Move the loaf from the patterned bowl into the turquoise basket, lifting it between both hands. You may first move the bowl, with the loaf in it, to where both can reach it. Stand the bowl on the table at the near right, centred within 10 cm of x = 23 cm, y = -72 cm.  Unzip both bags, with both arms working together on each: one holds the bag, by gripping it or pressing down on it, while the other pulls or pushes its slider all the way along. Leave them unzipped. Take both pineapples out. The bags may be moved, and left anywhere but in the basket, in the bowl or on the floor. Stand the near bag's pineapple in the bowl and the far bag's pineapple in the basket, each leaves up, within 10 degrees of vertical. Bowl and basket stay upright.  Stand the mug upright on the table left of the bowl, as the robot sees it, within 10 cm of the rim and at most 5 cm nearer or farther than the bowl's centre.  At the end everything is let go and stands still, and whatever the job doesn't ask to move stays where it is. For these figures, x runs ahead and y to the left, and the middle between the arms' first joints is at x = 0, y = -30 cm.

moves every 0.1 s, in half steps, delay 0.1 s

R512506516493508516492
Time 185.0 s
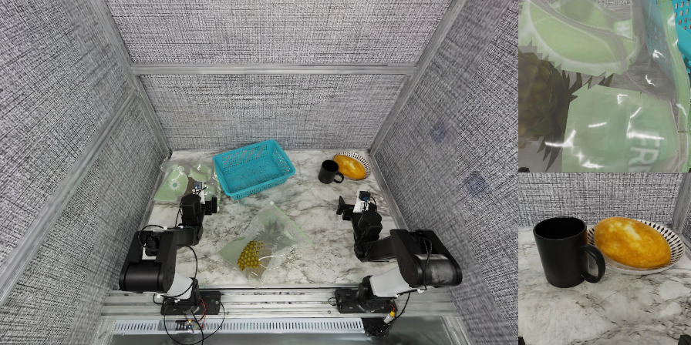C551 R598697378510519598600498491093 L437703386494541591600508503093

R525512533485514535492
R535514550478522549488
R544514554475526557492
R542524549471526560487
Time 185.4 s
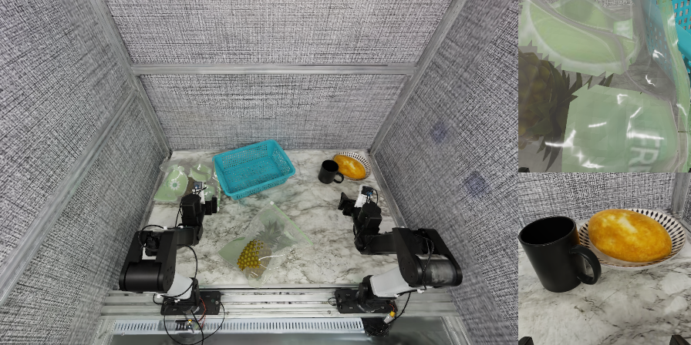C551 R602698385513528595597514482079 L437703386494541591600508503093

R542536545468526562491
R538544543465526563488
R536548542465524565492
R535544540465524565487
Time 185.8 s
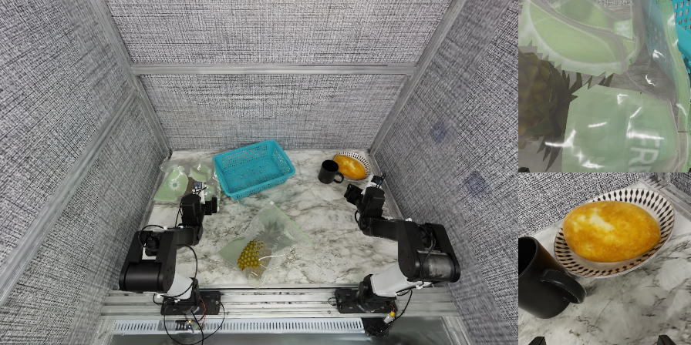C551 R609701394515544589586537466063 L437703386494541591600508503093

R533540539465524565491
R531538538466524566487
R530538537466524566492
R528540534465526565488
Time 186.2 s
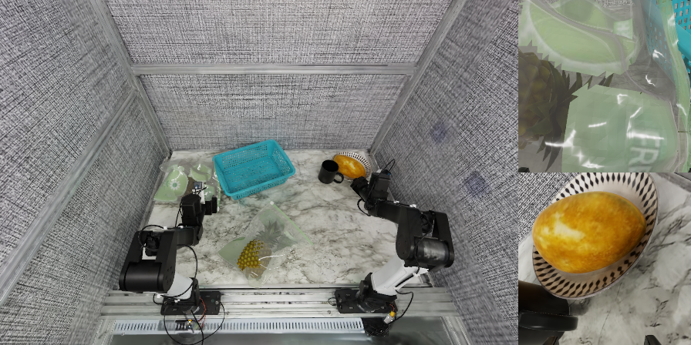C551 R615705402511559580567555450048 L437703386494541591600508503093

R526538535465526565492
R526536535466526566487
R526536531466526566491
R526536529465526565487
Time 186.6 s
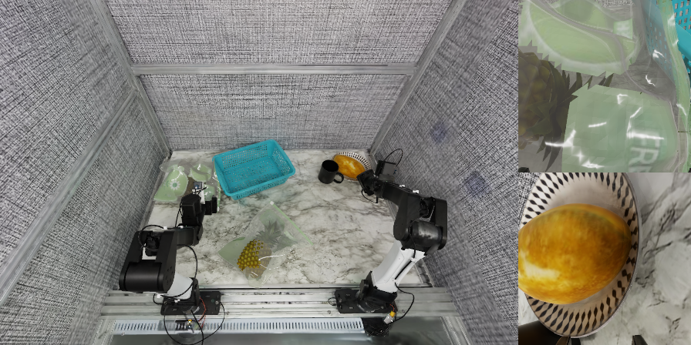C551 R621709410501571570542564435033 L437703386494541591600508503093

R525534528464524567492
R510526513474516550495
R496520494481510533500
R486516478485504520500
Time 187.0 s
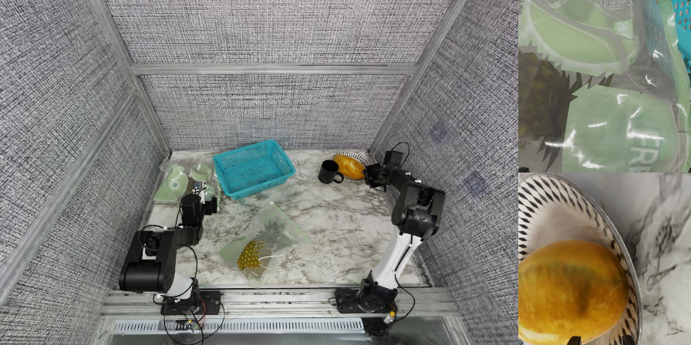C551 R625712415490578562519563425025 L437703386494541591600508503093

R490508489491502511500
R493502495495500507500
R496500498498500505500
hold
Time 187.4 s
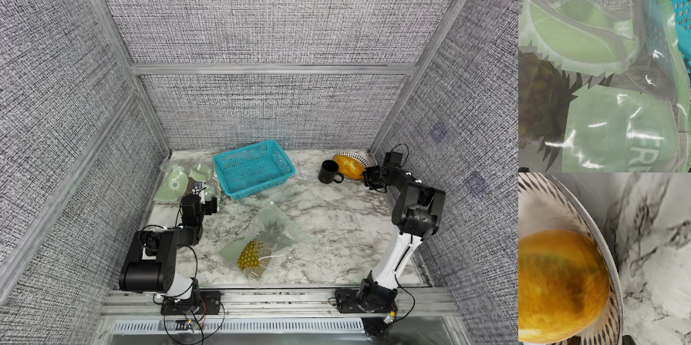C551 R623713414488579560517561422025 L437703386494541591600508503093

hold
hold
hold
hold
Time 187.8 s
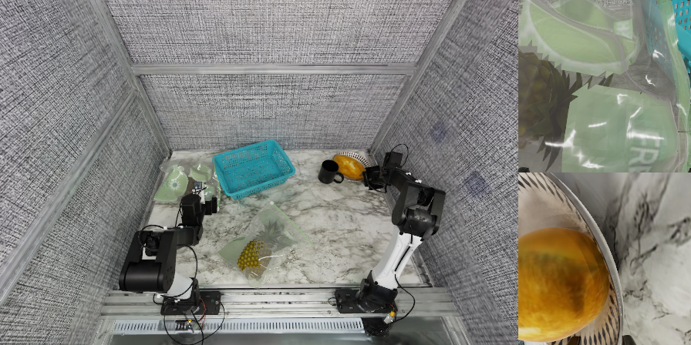C551 R623713413487579559516561422025 L437703386494541591600508503093

hold
hold
R504502502
R503504499
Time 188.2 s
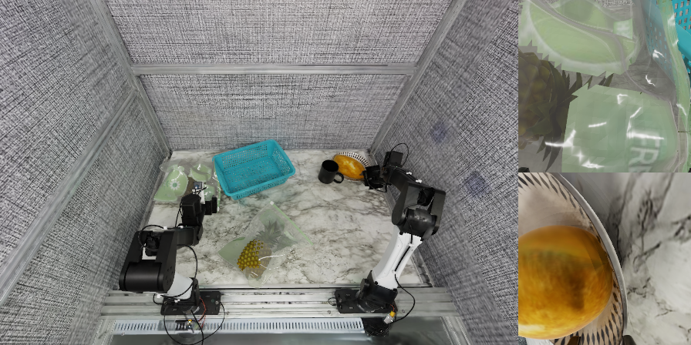C551 R623713414486579559516561422025 L437703386494541591600508503093

R503502499
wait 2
R501518507
R501536513
R499552522
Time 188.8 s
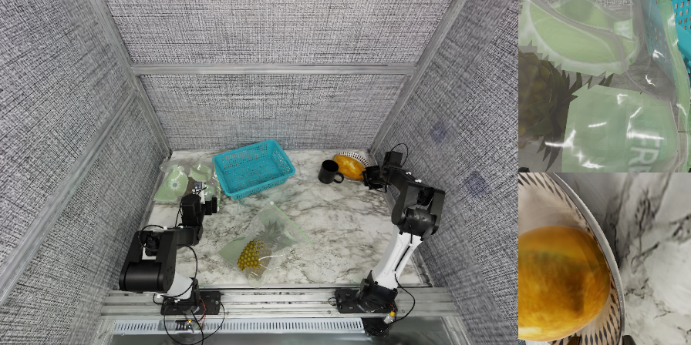C551 R623715414486580558515560421025 L437703386494541591600508503093

R497554527
R498530525506500496490
R499504522507500494490
R498496514504500495494
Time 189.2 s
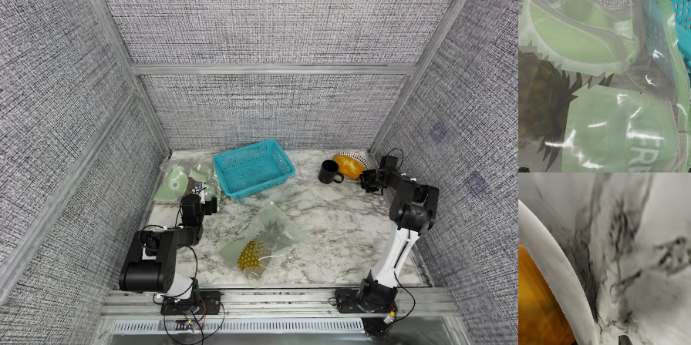C551 R623722416485580558514560421016 L437703386494541591600508503093

R499500508
R499500508
R499500508
R499500508502500496492
R499500508502500496492
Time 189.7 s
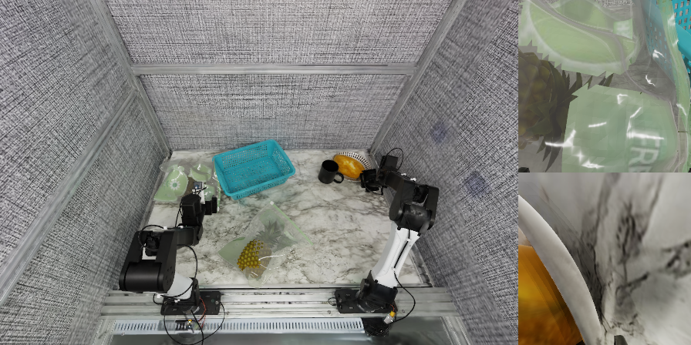C551 R623722416485580559514561422011 L437703386494541591600508503093

R498502505
R497504503
R498504504
R498504504
R501504487500502496492
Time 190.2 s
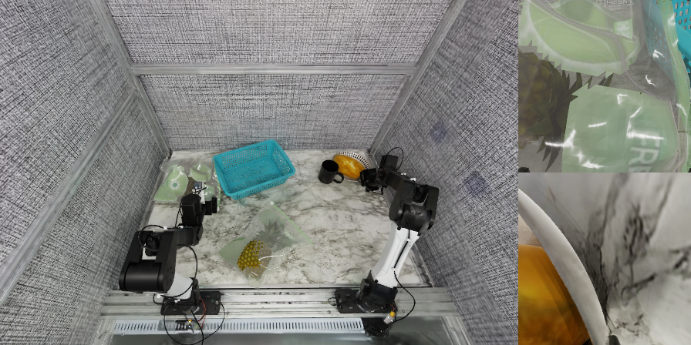C551 R623721417485579559514561422008 L437703386494541591600508503093

R507502475500502496492
R513502447500504496493
R517500418497506497493
R525498395495508498493
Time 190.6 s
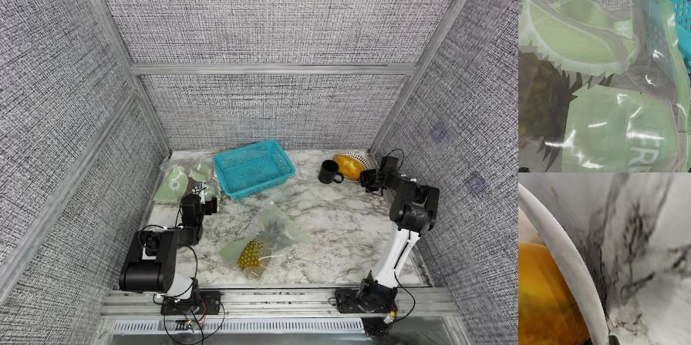C551 R623721414486577562514564424007 L437703386494541591600508503093

R529496390495510498493
R524498391495510498494 L517480486496510500493
R519500393495510498493 L534462473491522500493
R508498394495508496493 L554436458487534499487
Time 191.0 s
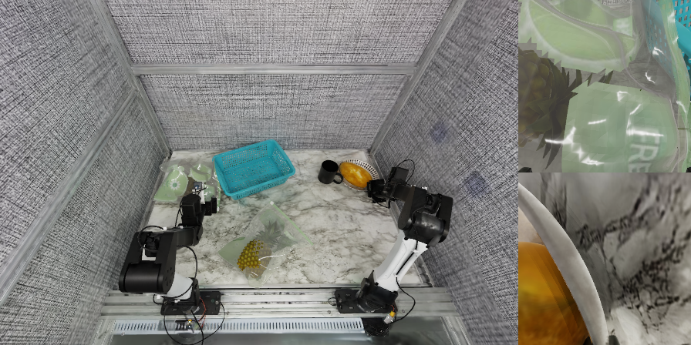C551 R627721398488578562510563423007 L438702384496543590600508501087

R499498394495508496494 L568424451483544499491
R484498397495508496494 L580428443476550500486
R474498401495508496494 L586442435467554501490
R463500405495508496494 L587456427462556501486
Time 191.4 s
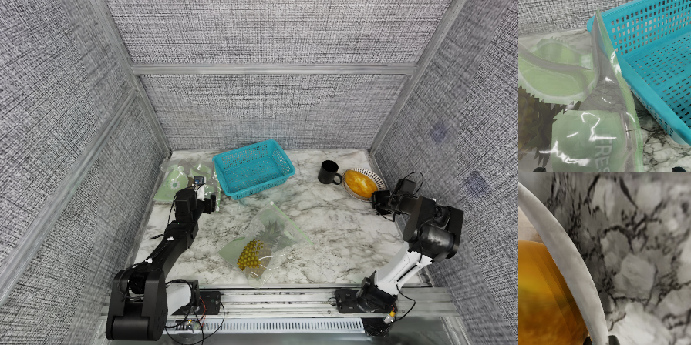C551 R626721384491578562506562422007 L447684379514544589598507481069

R457500409495508496494 L587460422462556503491
R451500413495510496494 L592466420463554504486
R447500417497510497494 L596466422468552503490
R442502419497510497494 L600476428472548503492
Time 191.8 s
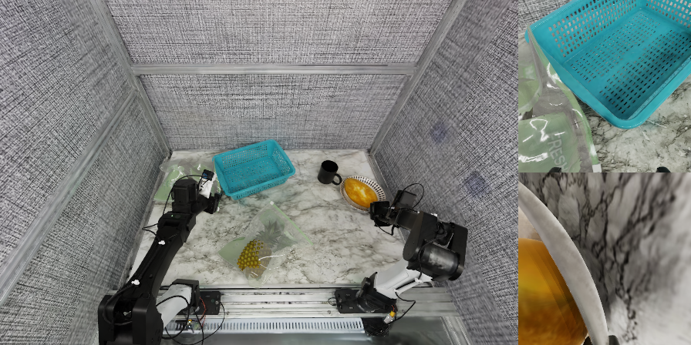C551 R619720370494578562503562422007 L460675370535555576590503456051

R437502424497510497494 L599482434476544505500
R435504425495510496494 L603492445481538505500
R434506427495510496494 L606500457482534505500
R432508426495510498494 L609510467486528507500
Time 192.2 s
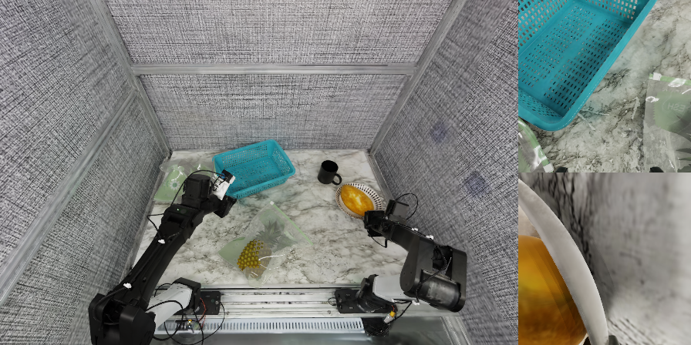C551 R609719360498578563500563422007 L478672362550562561577500436049

R433510424495510498494 L606510477490522507500
R437514426494510499494 L606508483493518506500
R439516429494512499494 L606502488496514505500
R450520436491512500494 L608498493498514504500
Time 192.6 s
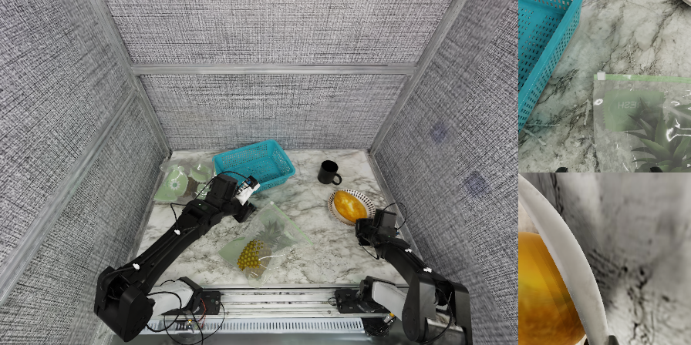C551 R598718352500577564499564423006 L497677356555568548566499425049

R456522441491512500494 L612496495499514502500
R462524442490512498495 L613494497500514500500
R464528443490512498495 L615494496500516500500
R473528447490510498495 L616494495500516500500
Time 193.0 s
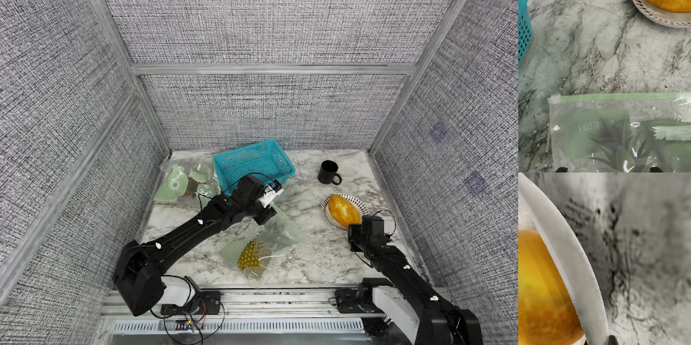C551 R590717347501576565496565424006 L515679354558572539557499418049

R483528453490510498495 L617494493500518500500
R497528462488508497495 L614500494500516500500
R503528469489506495495 L611506492499516502500
R508528471489504495514 L603516495499514502500
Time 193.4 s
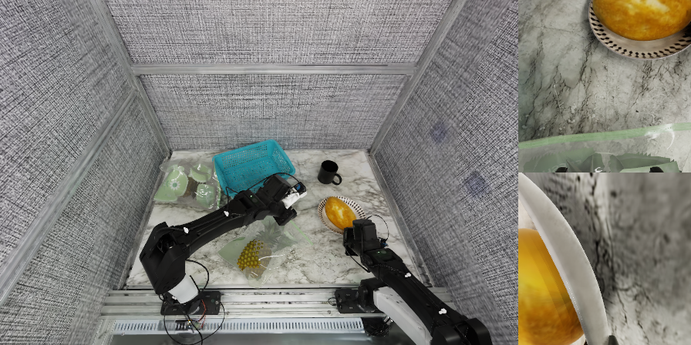C551 R586717344501576565493565424006 L534680352561573531547498412049

R508528471490502493511 L596524495499512502500
R509520469490502493520 L586534499499508502500
R507500479496502494511 L582538501
R508470473501500494507 L578542506
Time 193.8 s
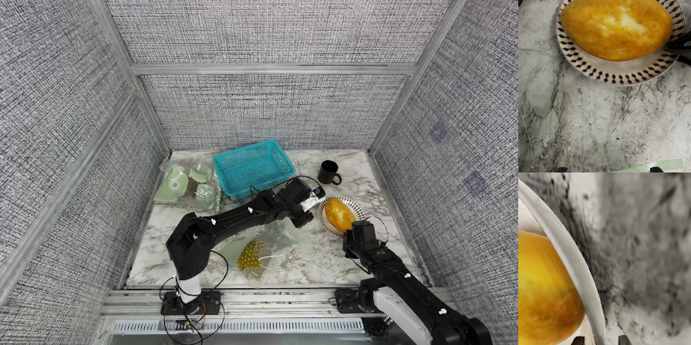C551 R586720341502579561493561421027 L547687351561575526541498409049

R507444468501498494500 L577544510
R514428484505484489500 L576546512
R521432496504470486500 L575546513502498495500
R529450513503450479500 L575548513502498495500
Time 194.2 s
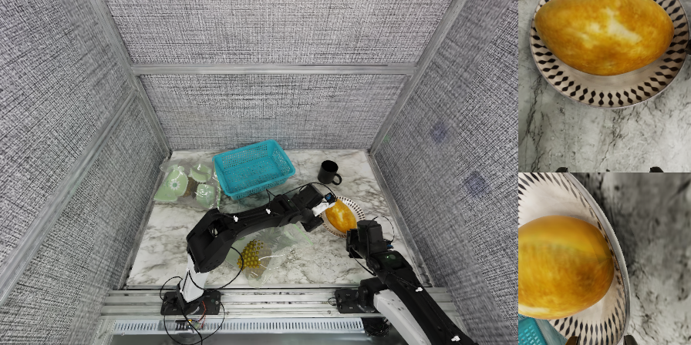C551 R588708340500576565496565424027 L557697351560576525540498409049

R524452530506430476500 L577548514502498495500
R512448547511414476500 L557530510502498495500
R504444556515404476500 L537510505504498495500
R500446559522400475500 L518494504504498495500
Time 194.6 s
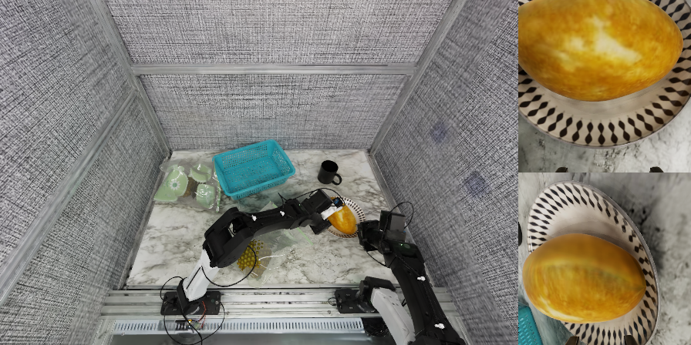C551 R596702346490578562520563425027 L565705353560576525540498408049

R497452556526398476500 L515486505504498495500
R498466549528400477494 L514488504
R498472545528402475494 L514488502
R498486539528404477491 L513490501
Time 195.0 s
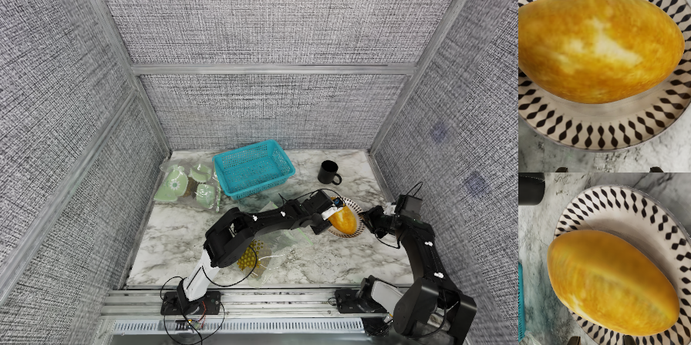C551 R600698356469576558554564445022 L565704353561575525540498409049

R498494534528406477494 L513490501
R500502530527408479491 L513492501
R500506529527408479494 L513492501
R499506526526410481493 L513492501
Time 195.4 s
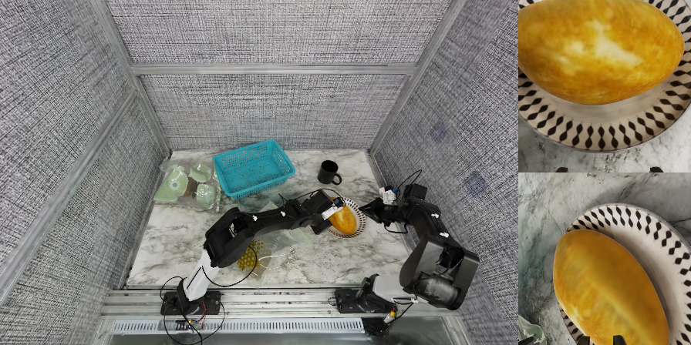C551 R603699364454575548576561478012 L565704353561575526540498409049

R501508522525410483500 L513492501
R500508520523412484491 L513490501
R502508516520412485494 L511494500
R493504501515436491500 L507498499
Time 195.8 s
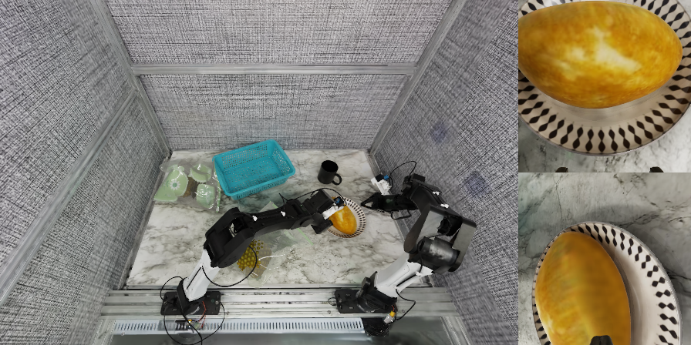C551 R607701373444576534583553518000 L567703353562574526541499409049

R483500484509458495500 L503504499
R478498471502476501500 L503504499
R482496477499486502500 L503504499
R484496482497490501500 L503504499
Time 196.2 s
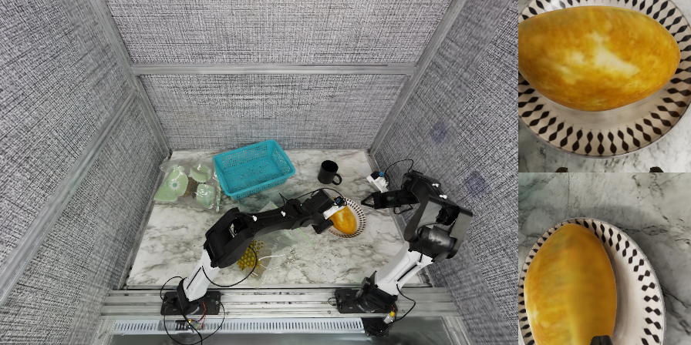C551 R607702373441575529580550532000 L567703353562574527541499409049

R485496485497492501500 L503504499
R487496485497494501500 L503504499
R489496486 L503504499
R489496486 L502504501
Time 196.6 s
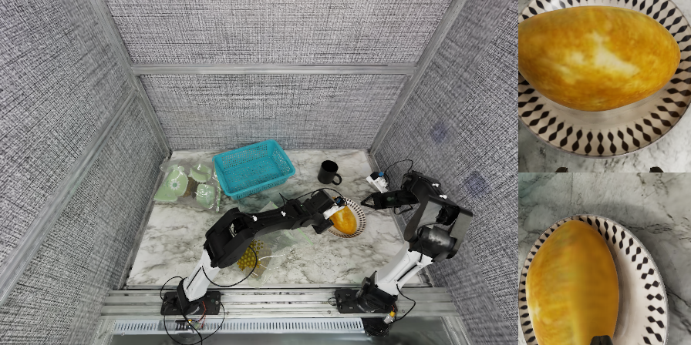C551 R607702373441575529580550533000 L567703353562574527541499409049

R488496488 L502504501
R488496488
R490496489
R491496490
R491496490
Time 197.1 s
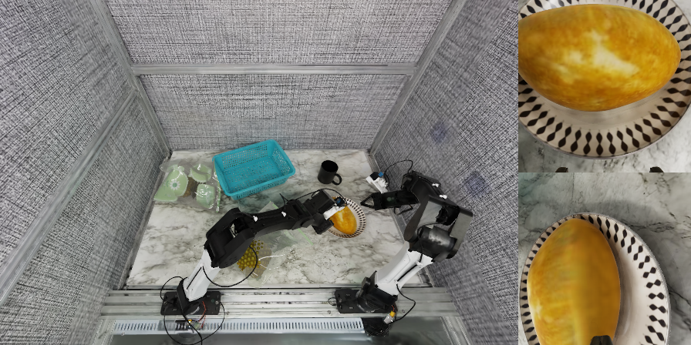C551 R607702373440575528580550534000 L567703353562574527541499409049

R491496490
R491496490
R491496490
R491496490
R492496492
R494496493
R493496495
R495498496
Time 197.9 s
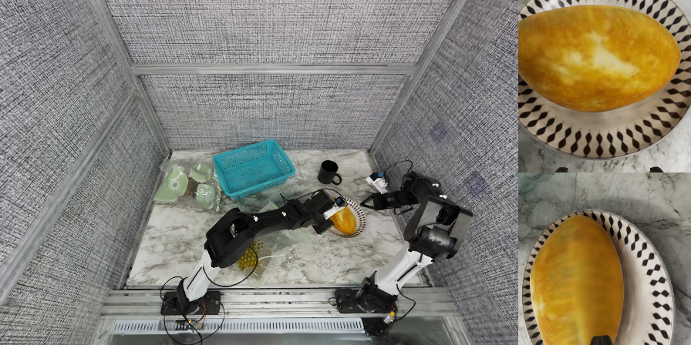C551 R606702372440575527579551534000 L567703353562574527541499409049

R495498496
R495498496
R495498496
R495496496
R495498496
R495498496
R495496496
R495498496
R495496496
R495518502 L510516513
R494538508500502500500 L519534526500502500500
R494556515 L526550535500504500500
R497564521500506500500 L523558537
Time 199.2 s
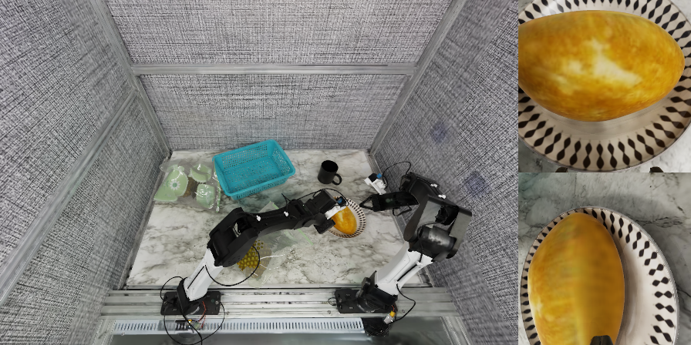C551 R605705372440575526579551534000 L571707355562574527541499409049

R501552522500506500500 L512536527
R500552520500506500500 L510526526501506498500
R501550518 L510516522502508496500
R499546513 L513512521502508495500
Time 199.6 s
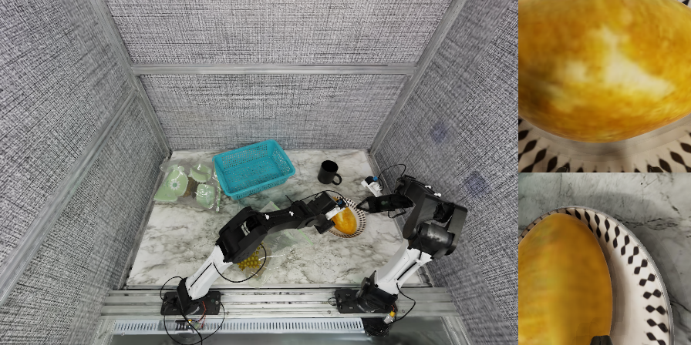C551 R605711374441576528580550534000 L573714359561575526540499409049

R498546510 L506522516501506498500
R497540507 L504524511
R495538507 L504520511
R496534505 L502514510
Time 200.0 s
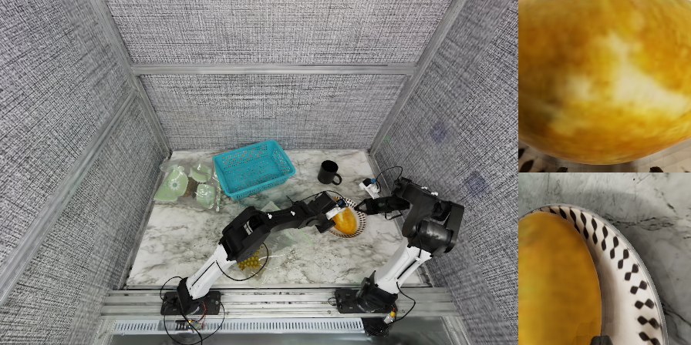C551 R604715374441576528580550534000 L574718360562574526540499408048

R496532505 L501514507
R497532503 L499518506
R495534502 L499522506
R493536501497504503500 L498528505
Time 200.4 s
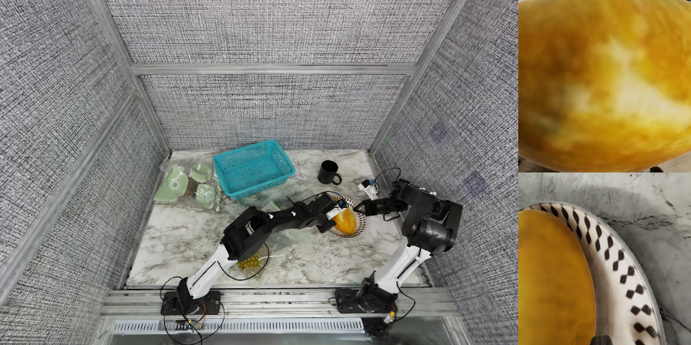C551 R604717374441576529580549534000 L576718361563573526539499408048

R493530501497504503500 L494526504
R495524502 L490524502497504503500
R498518504 L488524501496504505500
R498518504 L487524501496504505500
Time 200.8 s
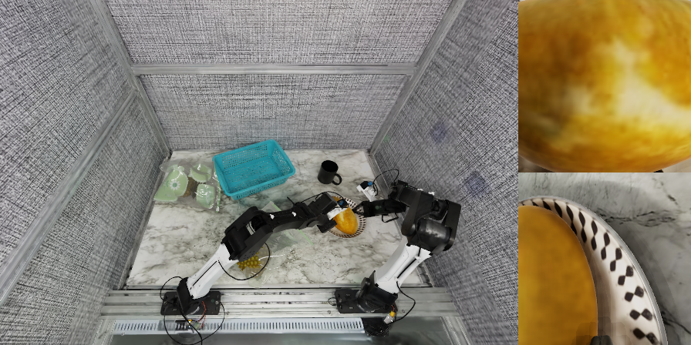C551 R604719374442576529580549534000 L577718361564572527539499408048

R497518501 L487522501496504505500
R497518501 L487522501496504505500
R497518501 L487522501496504505500
R497518501 L487522501496504505500
R497518501 L487522501496502505500
R496514500 L487522501496502505500
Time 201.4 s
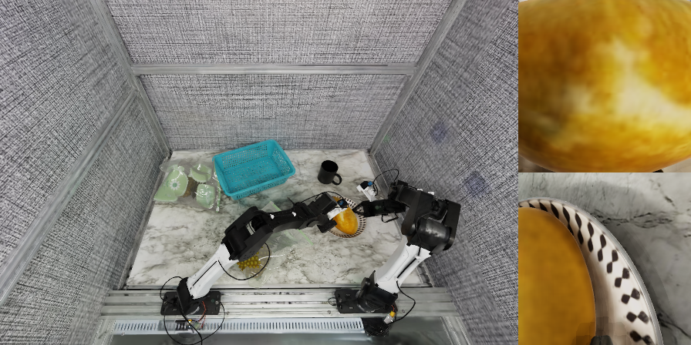C551 R604720374441576529580550533000 L577718361564572526539499408048

R496508500 L487522501498502505500
L487522501497502507500
L487522501497502507500
L487522501498502505500
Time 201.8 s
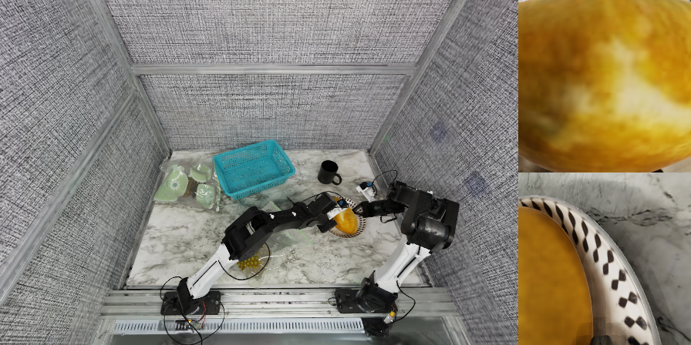C551 R603721374441576528580550532000 L577718361565572526538499408048

L485522500496502505500
L485522500495502507500
L489516500495502507500
L492510499497500507500
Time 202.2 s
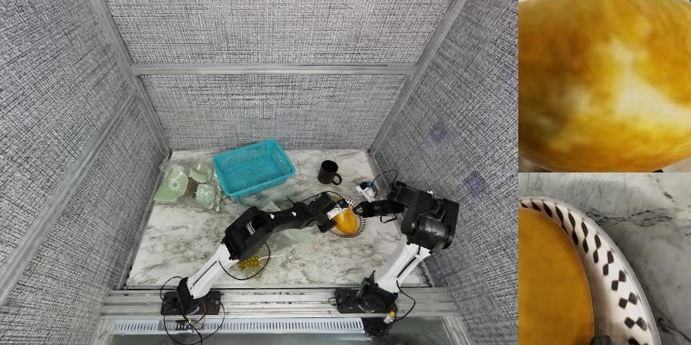C551 R603721375441575529580551532000 L577718361565572526538499408048

L495502498497500507500
L495496498498500505500
L495496498
L495498498
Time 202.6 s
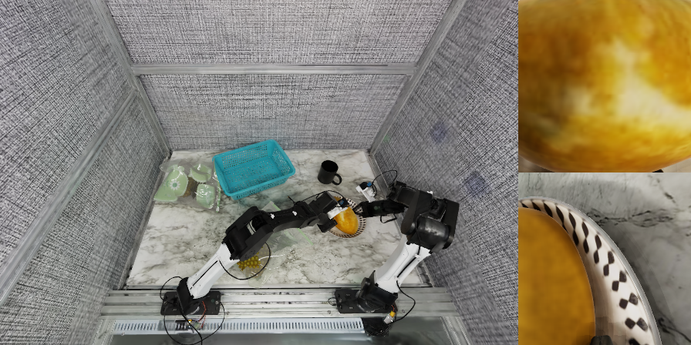C551 R603721375441575529580551532000 L577718361564573525538499408048

L495498498
L496498500
L496498500
hold
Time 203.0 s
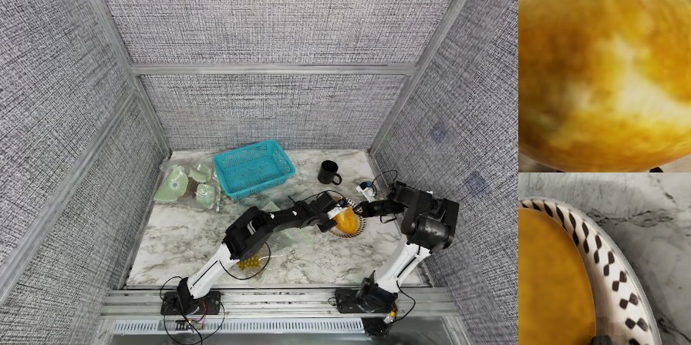C551 R603721375441575529580551532000 L577718361563573525538499408048

hold
hold
R495500496 L501498503
R490500493 L507498505
R487500490 L512500507
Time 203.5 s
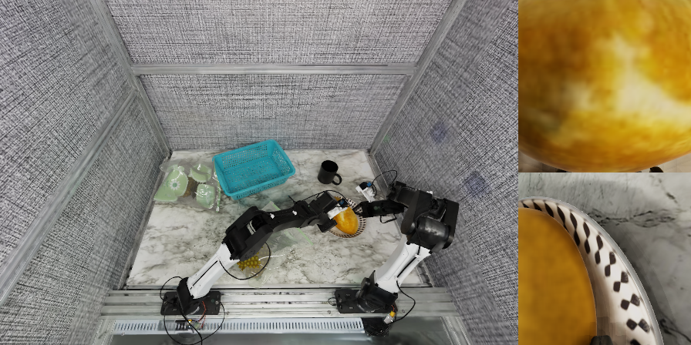C551 R602721374440575528580552532000 L577718361563574525538498408048

R487496490 L512504507
R485494489 L514506508
R482492486 L514504508
R484486486 L515492506
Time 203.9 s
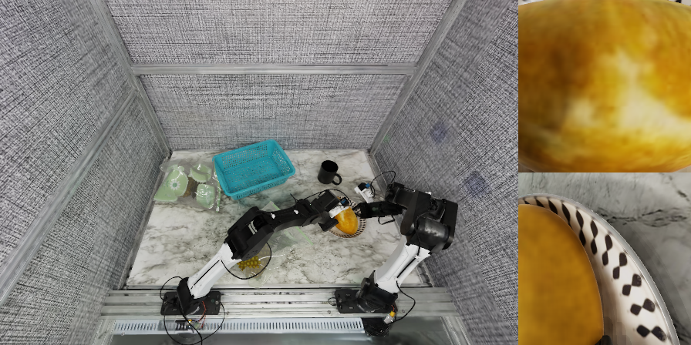C551 R601722374441575530580550532000 L578718362561575524538498408048

R485482485 L515478506
R485474485 L515466506502502495500
R485466485 L514456508503502493500
R487450485 L516444507503502493500
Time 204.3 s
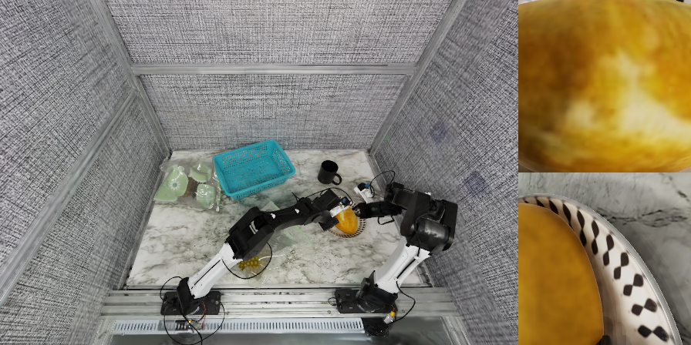C551 R601722374442576530581549532000 L578717362560577524539498408048

R487434485 L515436505503502493500
R485412489 L515420505504502491500
R485394494 L513412506504502491500
R479386493499500506500 L508406506504502491500
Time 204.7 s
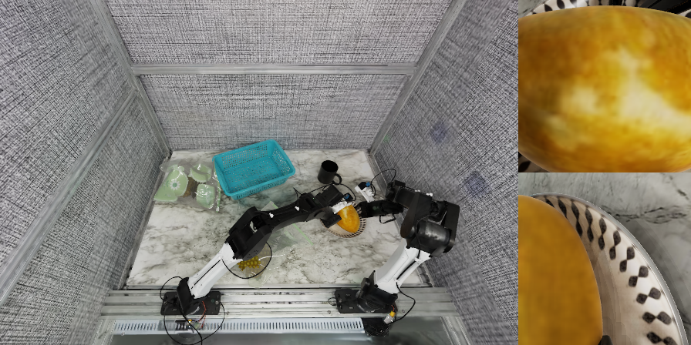C551 R602717374444577529582548531000 L578709363560577524539498408048

R473382492499500508500 L503400508503502493500
R462386496499500508500 L491404511503502493500
R451388502499498508500 L479408517503502493500
R438392507498498510500 L465420526502502495500
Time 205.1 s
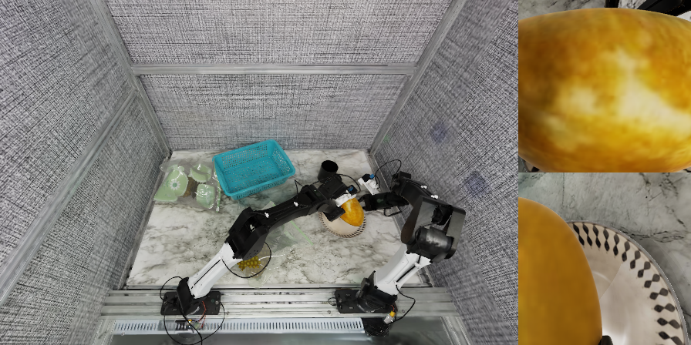C551 R601705376444578530582547532000 L577699364560576524539499408048

R429392512498500510500 L456410531503504493500
R422398518498502510500 L453396536506506487500
R418404523498504510500 L452386540507506484500
R415414528500506509500 L447388545510506483500
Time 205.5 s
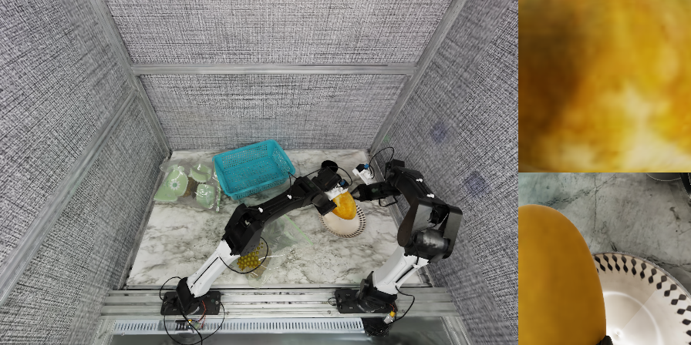C551 R591696382443577529581548533000 L568696370556580522540497409048

R413424529500506509500 L445402546510508483500
R435438517500504509500 L467422531510508483500
R434444521502504510500 L466436533510508483500
R429450528502504510500 L461446538512508483500
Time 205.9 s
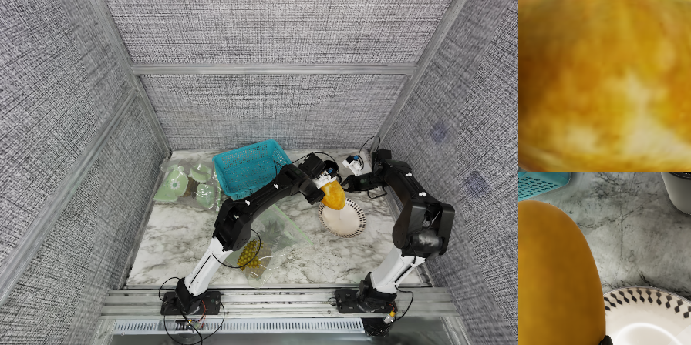C551 R582691387443577530582548531000 L558689376557580522540496408048

R433456527505504509500 L468450534511506485500
R428456538507504510500 L464444543513506481500
R426460544507504510500 L461440548513506480500
R433464538505502509500 L470440537513508481500
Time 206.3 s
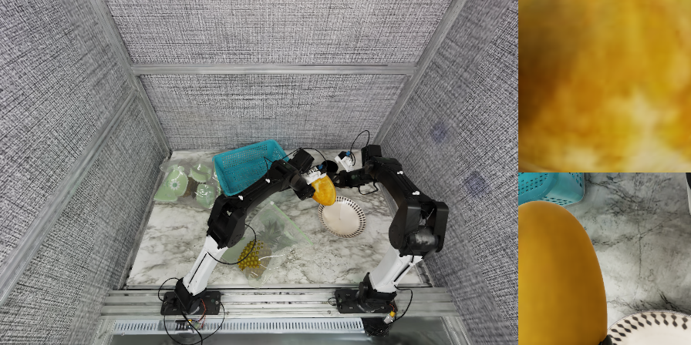C551 R573690391443576530582549530000 L548691381555581520540495408048

R429462543509502510500 L465438544515508480500
R425460546509504510500 L461440544514508482500
R433460538509502510500 L469440535514508482500
R426458544509502510500 L465440535514510482500
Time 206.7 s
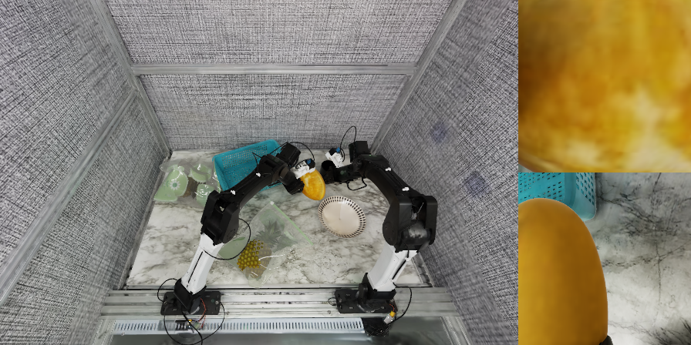C551 R564690398443575532582550529000 L539690389556580521541496409048

R419458545509502510500 L460442537512510483500
R428458540509500509500 L467446529512510483500
R423456545511500509500 L465446530511510485500
R420454548511500509500 L460446535511510485500
